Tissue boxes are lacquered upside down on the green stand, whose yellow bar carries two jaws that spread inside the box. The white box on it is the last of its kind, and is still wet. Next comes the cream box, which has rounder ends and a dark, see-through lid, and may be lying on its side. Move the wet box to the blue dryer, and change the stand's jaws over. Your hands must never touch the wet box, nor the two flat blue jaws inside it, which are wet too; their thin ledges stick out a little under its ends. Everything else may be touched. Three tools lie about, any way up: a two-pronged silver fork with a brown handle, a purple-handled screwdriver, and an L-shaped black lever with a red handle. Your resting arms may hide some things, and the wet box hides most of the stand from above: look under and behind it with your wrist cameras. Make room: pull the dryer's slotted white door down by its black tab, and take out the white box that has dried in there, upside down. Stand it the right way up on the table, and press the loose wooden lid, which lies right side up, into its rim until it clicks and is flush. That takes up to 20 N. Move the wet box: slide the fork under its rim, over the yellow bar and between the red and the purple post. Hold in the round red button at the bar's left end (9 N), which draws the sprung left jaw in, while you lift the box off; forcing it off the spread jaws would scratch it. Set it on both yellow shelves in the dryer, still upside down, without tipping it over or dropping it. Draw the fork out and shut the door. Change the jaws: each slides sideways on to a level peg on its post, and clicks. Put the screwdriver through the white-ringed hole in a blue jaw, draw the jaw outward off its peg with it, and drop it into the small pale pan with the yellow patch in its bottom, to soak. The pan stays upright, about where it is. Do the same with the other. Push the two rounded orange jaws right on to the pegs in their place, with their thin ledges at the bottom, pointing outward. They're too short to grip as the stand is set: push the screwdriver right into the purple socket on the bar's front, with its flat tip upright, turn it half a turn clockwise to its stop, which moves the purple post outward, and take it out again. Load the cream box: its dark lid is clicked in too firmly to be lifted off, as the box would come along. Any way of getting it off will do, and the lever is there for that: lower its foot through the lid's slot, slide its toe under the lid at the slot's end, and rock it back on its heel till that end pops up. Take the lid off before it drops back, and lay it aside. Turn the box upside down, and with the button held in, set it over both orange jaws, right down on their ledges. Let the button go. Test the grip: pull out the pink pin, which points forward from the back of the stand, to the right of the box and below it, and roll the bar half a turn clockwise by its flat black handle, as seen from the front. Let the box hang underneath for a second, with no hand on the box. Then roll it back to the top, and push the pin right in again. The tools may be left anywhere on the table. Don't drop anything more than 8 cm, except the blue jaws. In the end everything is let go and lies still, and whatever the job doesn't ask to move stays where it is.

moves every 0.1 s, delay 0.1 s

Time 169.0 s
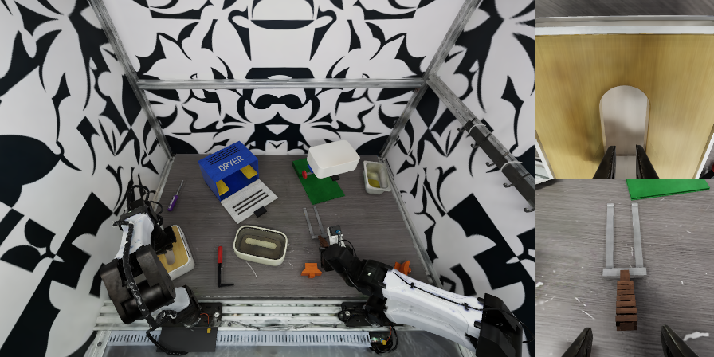C552 R558706330490570571599499515060 L408709328499600501587500550018

L500515502499500499517
L500517502499500499517
L501516501498500499517
L501515500498500499517
L501511500498500498517
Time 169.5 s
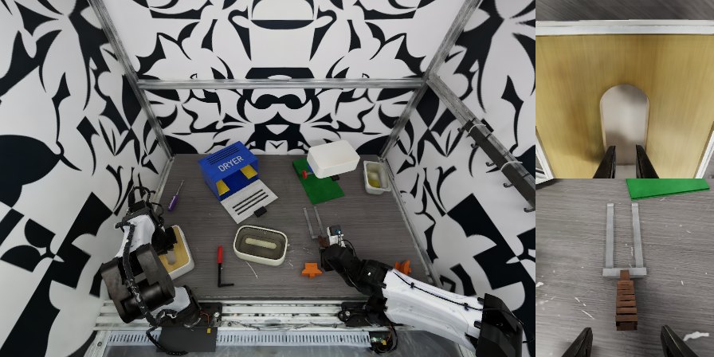C552 R558706330490570571599500515060 L408711329499600502587500550018

L502511499498500498517
L502511500498500498517
L501512499498500498517
L501511499498500499517
L501512499498500499517
L501512499498500499517
L501511499498500498517
L502511499498500498517
L502511499498500498517
L501512499498500499517
L501506499498500499517
L501501500499500499517
L501496500499500499517
L500491502500500500517
L500491502501500500517
L500492502501500500517
L499492503501500500517
L499492503501500500517
L499492503501500500517
L499492503501500500517
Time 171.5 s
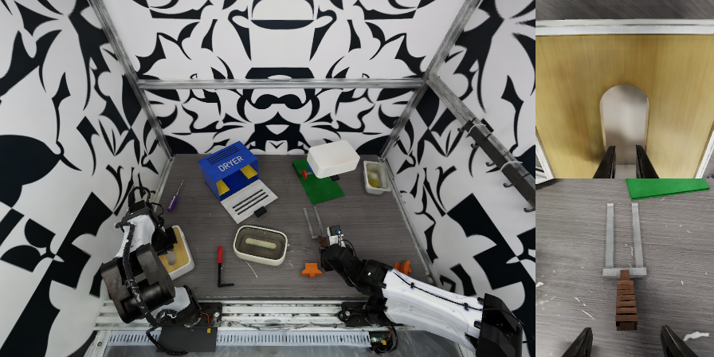C552 R558706330490570571599499515060 L408711329499600501587500550018

L499493503501500501517
L499495503501500501517
L499497502501500501517
L500499501501500500517
L500499501501500500517
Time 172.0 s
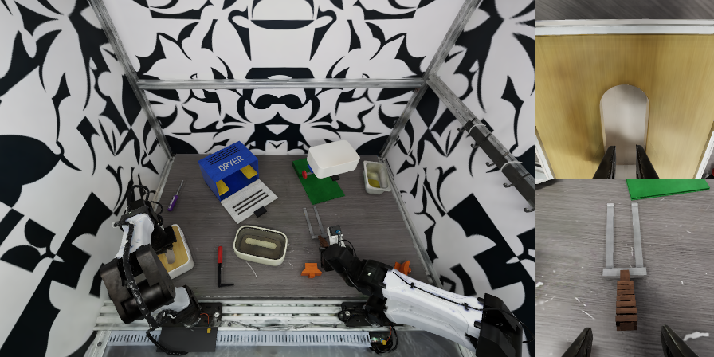C552 R558706330490570571599500515060 L408709329499600502587500550018

L500500501500500500517
L500500501500500500517
L500506501500500500517
L500513501500500500517
L500513500500500500517
L500512499499500500517
L501511497498500499517
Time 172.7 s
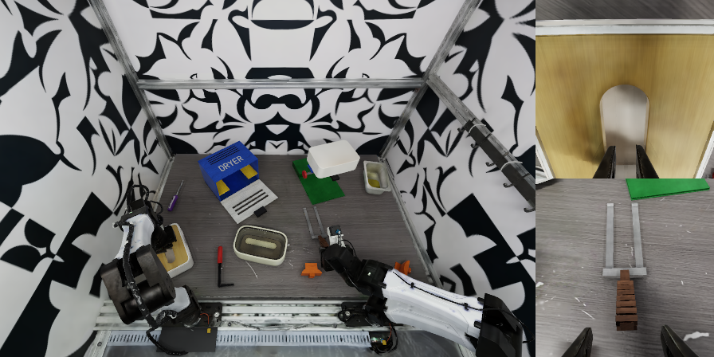C552 R558706330490570571599500515060 L408710330498600503587500550018

L502510497498500499517
L502510497498500499489
L502510497498500499489
L502509497498500499491
L503508497
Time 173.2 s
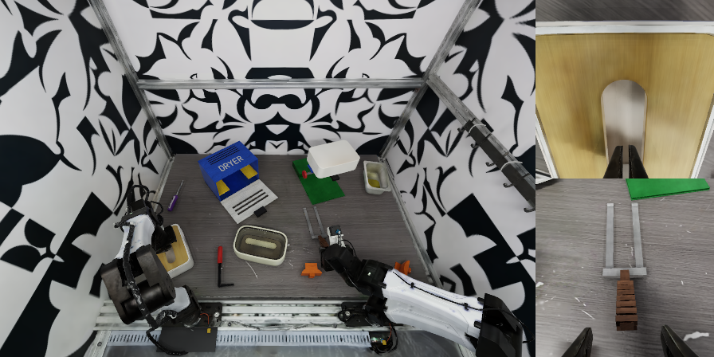C552 R558706330490570571599500515060 L407711330498600504587500550007

L502506497
L500500500500500500500
L500500500
hold
hold
